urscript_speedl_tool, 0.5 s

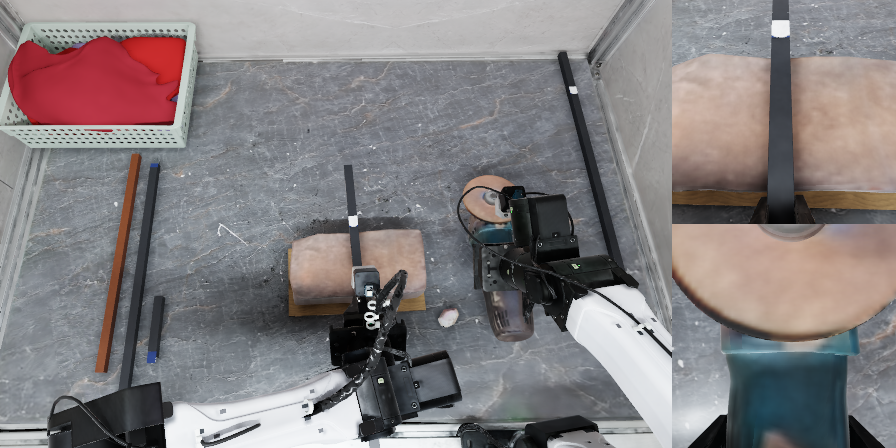R 263 711 220, 3 92 40, 100 -4 3, 64. L 38 687 145, -6 62 79, 100 0 8, 14. Camera 781, 0 93 37, 100 0 0

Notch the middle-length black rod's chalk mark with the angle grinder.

speedl(in_tool([0.064, -0.001, -0.035, 0.00, 0.27, 0.02]), a=5) # right
rq_move(192) # right
speedl(in_tool([0.000, 0.000, 0.000, 0.00, 0.00, 0.00]), a=5) # left
rq_move(255) # left
